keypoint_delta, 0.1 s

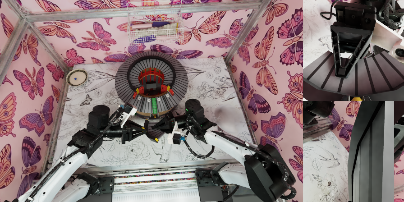R 7 647 185, -97 11 -21, -21 -79 57, 4. L -43 619 168, 95 31 8, 27 -66 -70, 12. Camera 869, -1 90 44, 100 1 0

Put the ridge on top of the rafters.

R500500500499498503501505498 L500499500497507508504491491
